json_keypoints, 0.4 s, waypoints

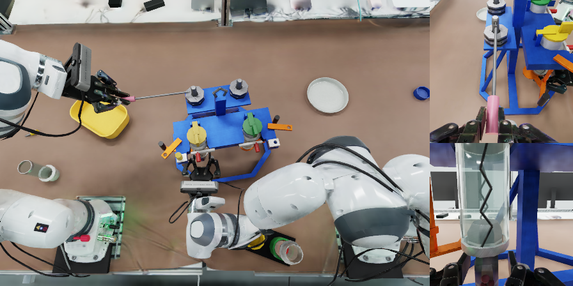R 233 94 127, 100 -1 -6, -1 -100 -1, 49. L 342 320 330, 11 -65 -75, -99 -15 -1, 16. Camera -14 30 934, 33 2 -94, 0 -100 -2
{"right": {"points": [113.7, 95.6, 133.9, 233.9, 129.0, 127.1, 233.0, 59.5, 126.6]}, "left": {"points": [329.2, 398.5, 419.5, 324.5, 317.4, 329.4, 359.7, 322.7, 329.8]}}

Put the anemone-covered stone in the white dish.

{"right": {"points": [113.0, 97.7, 134.3, 233.4, 129.4, 127.8, 232.2, 61.7, 128.3]}, "left": {"points": [329.3, 399.0, 419.6, 332.0, 319.0, 329.6, 352.2, 322.1, 329.8]}}
